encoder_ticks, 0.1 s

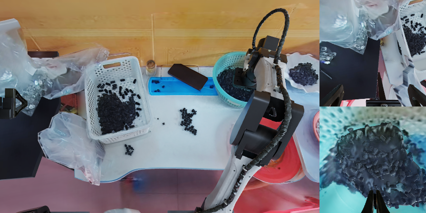R joints -23 131 109 -51 -4 -9, 479 -420 54, 31 -5 -95, -22 -97 -2, 6. L joints 12 77 98 -84 5 12, 273 272 297, 45 0 -89, -2 -100 -1, 93. Camera 40 -101 728, 46 0 -89, -1 -100 0
1789,3533,3292,1467,2000,1942,6,2185,2924,3160,1088,2106,2183,93

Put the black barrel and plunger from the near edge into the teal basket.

1788,3553,3316,1468,2015,1949,0,2185,2924,3160,1088,2106,2183,93
